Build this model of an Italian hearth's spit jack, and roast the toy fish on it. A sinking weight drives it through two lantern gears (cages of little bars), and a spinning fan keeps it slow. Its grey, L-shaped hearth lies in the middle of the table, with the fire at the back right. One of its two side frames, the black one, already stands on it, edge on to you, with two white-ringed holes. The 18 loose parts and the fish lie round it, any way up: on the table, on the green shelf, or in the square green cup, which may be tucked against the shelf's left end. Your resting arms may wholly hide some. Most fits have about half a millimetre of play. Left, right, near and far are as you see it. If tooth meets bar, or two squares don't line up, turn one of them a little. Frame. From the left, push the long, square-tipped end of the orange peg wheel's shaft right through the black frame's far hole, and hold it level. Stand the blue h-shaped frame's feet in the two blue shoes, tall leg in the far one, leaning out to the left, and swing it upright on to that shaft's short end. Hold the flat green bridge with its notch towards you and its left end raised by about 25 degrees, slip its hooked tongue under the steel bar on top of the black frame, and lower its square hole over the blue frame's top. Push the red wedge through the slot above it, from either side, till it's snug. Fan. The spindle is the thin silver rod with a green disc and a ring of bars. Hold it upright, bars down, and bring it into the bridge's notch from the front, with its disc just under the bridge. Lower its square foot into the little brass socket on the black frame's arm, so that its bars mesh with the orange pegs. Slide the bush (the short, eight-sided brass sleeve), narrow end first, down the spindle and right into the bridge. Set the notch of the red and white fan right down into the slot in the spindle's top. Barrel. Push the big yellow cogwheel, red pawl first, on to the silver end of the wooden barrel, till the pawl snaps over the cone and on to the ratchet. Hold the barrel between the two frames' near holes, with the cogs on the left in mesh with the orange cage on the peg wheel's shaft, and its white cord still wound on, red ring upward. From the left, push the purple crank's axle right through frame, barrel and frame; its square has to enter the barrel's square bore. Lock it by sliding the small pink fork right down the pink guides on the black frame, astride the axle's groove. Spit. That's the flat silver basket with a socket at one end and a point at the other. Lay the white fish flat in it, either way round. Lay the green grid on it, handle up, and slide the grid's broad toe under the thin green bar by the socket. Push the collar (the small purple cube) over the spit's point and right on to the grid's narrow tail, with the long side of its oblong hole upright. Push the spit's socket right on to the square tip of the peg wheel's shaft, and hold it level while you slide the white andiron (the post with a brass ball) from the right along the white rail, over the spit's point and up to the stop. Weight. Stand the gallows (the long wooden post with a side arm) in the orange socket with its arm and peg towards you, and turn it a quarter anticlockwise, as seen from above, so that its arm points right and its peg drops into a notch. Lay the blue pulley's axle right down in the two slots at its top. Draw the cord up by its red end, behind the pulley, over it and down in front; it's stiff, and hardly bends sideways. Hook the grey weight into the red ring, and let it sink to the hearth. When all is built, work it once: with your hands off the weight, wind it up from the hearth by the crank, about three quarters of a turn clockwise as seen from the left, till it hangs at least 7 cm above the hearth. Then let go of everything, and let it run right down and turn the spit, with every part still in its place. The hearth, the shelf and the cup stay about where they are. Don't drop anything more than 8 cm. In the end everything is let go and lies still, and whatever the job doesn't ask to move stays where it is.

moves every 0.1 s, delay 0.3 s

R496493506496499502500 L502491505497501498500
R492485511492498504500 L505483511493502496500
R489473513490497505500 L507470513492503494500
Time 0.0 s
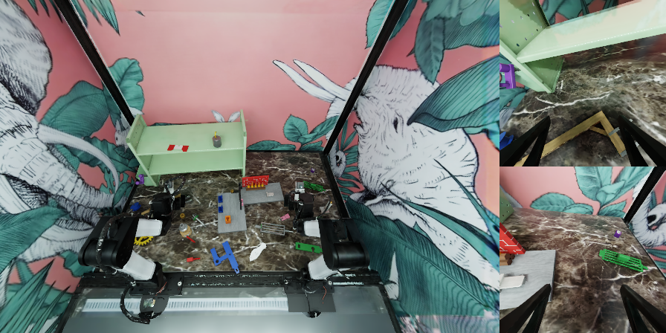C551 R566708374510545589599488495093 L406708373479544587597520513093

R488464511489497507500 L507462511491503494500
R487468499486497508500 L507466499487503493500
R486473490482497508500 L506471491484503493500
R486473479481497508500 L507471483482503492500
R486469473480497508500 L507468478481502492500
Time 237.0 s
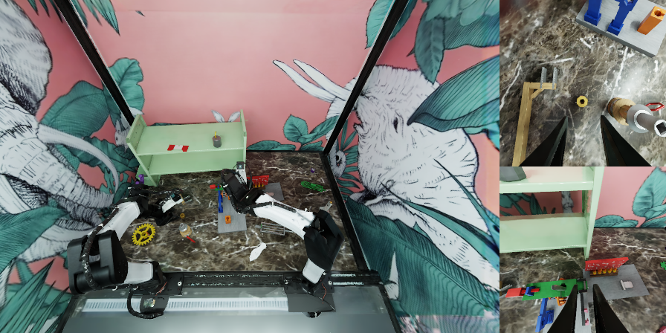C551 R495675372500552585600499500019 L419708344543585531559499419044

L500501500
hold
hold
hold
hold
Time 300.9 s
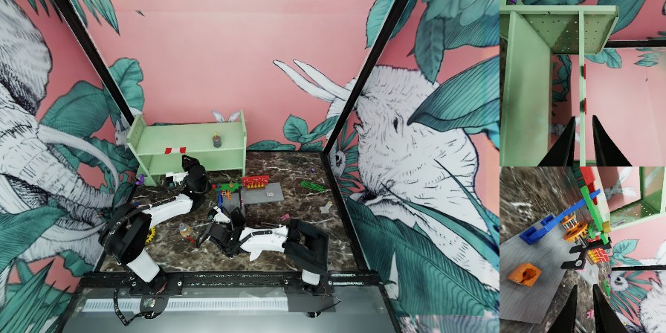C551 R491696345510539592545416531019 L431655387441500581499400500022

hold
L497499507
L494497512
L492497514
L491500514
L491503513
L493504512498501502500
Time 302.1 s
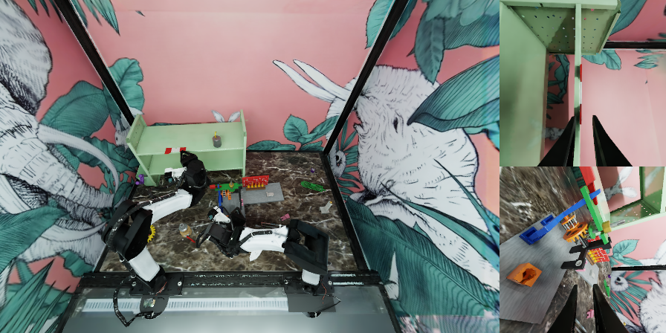C551 R491696345510539592545416531019 L429653392440499580498400498022

L496503506
L498503505
L498502503
L498503503
L498503503
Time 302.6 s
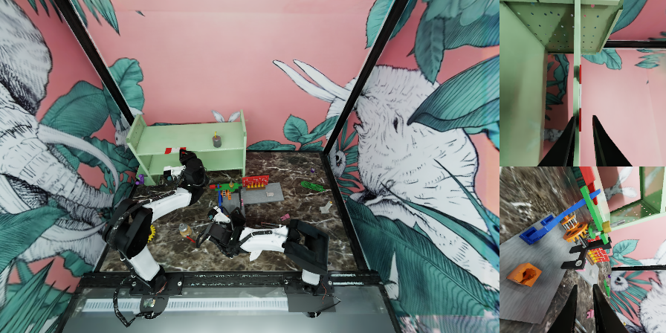C551 R491696345510539592545416531019 L427653394441499581498400498022

L498502503
L498502502
hold
hold
hold
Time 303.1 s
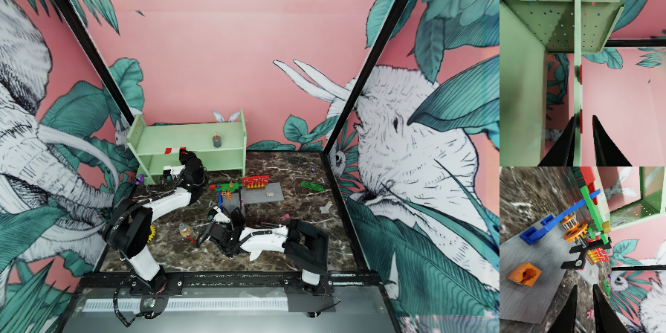C551 R491696345510539592545416531019 L427654395441500581499400499022

L500501500500500500493
L500503500500500500493
L500502500500500500481
L500501500501500499485
hold
hold
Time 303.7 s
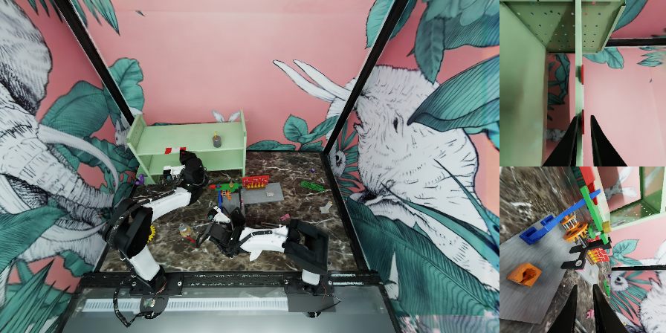C551 R491696345510539592545416531019 L427654395441500581499400500010

hold
hold
hold
hold
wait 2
L501493499501499500499
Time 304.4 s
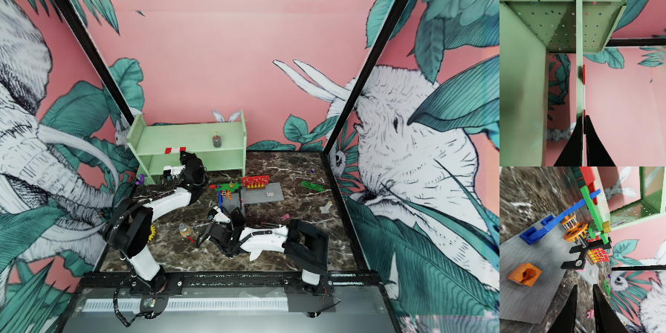C551 R491696345510539592545416531019 L427654395441500581499400500002

L502486499502498501499
L501480498502497502499
L501473498503496502499
L501475498503497501499
L501483497502497501499
L500492496500497502499
L500495496499497502499
L500496496499497502499
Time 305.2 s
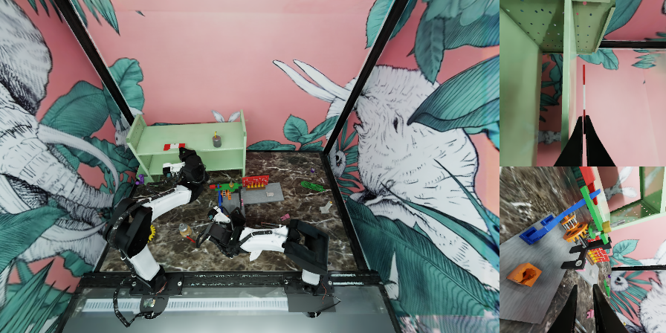C551 R491696345510539592545416531019 L427649395440497580499400496002

L501497497498498502499
L500497497
L501497498
L501498499
L501499499
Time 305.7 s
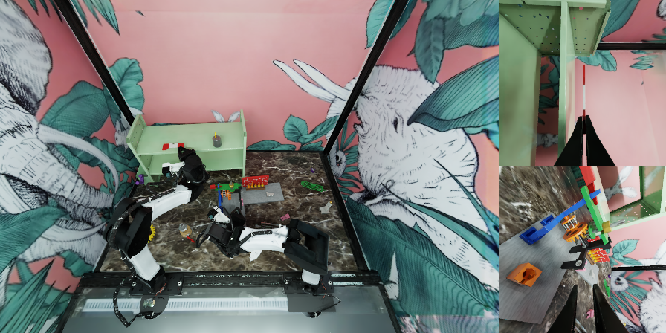C551 R491696345510539592545416531019 L426648395438497579500400496002

hold
hold
hold
hold
hold
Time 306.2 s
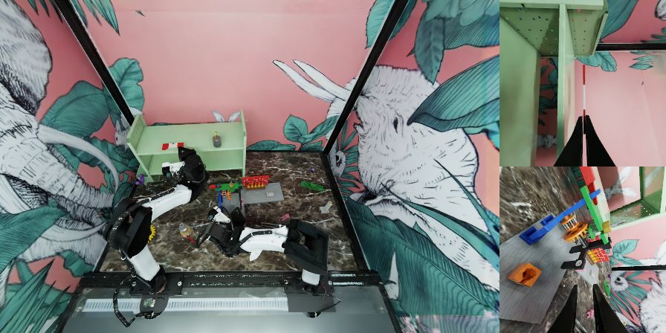C551 R491696345510539592545416531019 L426648395438497578501400497002

hold
L504491493496505503499
L508484487491509507499
L513479482487513510499
L516481479485515513499
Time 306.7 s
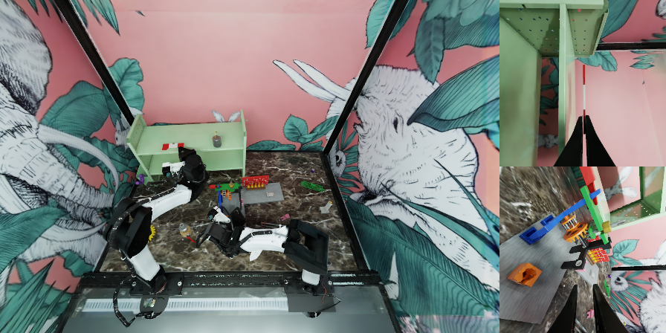C551 R491696345510539592545416531019 L426648395438497578502400498002

L519493482481515515499
L522502485479516517499
L524507486478516517499
L525504485479516517499
L526501484481515516499
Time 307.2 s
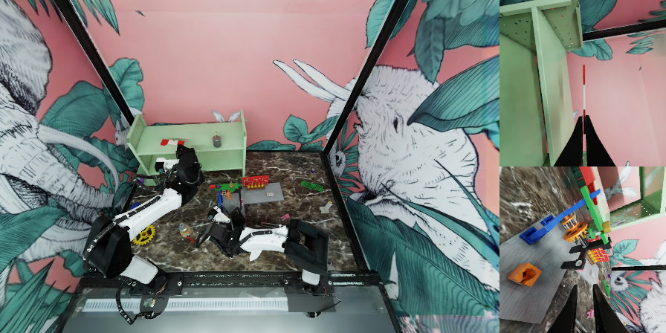C551 R491696345510539592545416531019 L431637387450502587512401509002

L526501484481515515499
L526505484481514515499
L526507484481514516499
L526510483481514516499
L526511483481514516499
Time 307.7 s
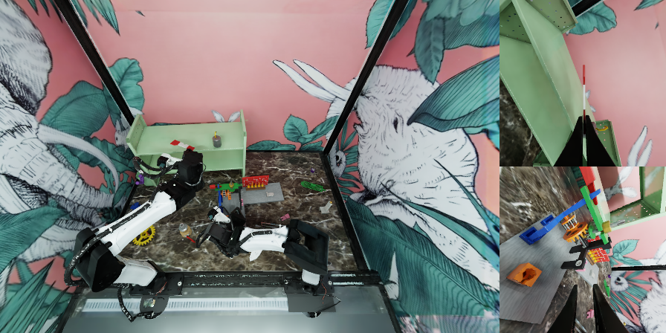C551 R491696345510539592545416531019 L443637381469517593535410528002

L525513484482514516499
L526517486481514516499
L527523488481514517499
L529527489480514517499
L528529489480514517499
